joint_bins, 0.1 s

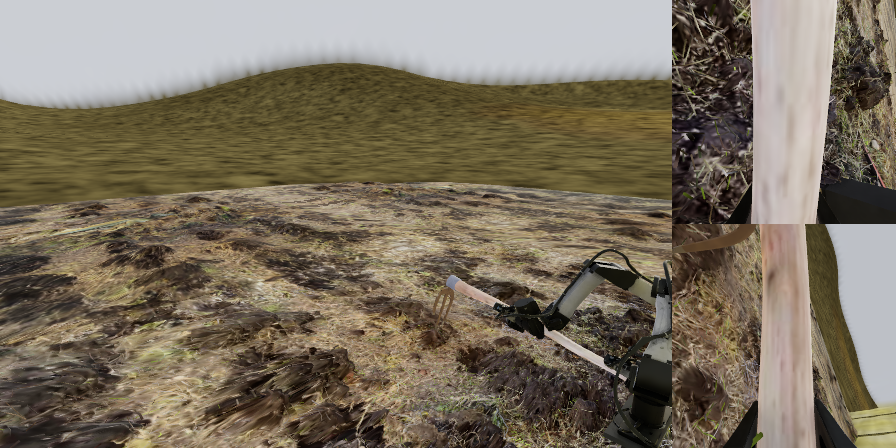R joints 40 151 93 30 76 -38, 516 -69 210, 78 -62 -11, -18 -39 90, 35. L joints -84 139 35 65 -22 -78, 107 -112 87, 45 -68 -58, -12 -69 72, 30. Camera -155 1408 876, 75 -62 -20, -64 -77 0

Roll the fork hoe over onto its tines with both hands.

129 131 128 138 130 117 0 128 128 127 129 127 128 75
